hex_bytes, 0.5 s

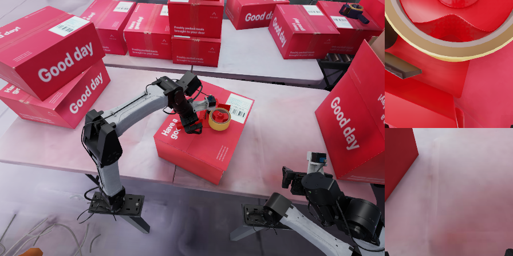R 385 630 266, 9 54 83, 100 -2 -9, 95. L 33 653 482, 42 90 10, 25 -1 -97, 95. Camera 864, 2 82 57, 100 -3 0

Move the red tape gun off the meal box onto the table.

8008008008008008000007FB7FC7FD7FC7FF7F5000
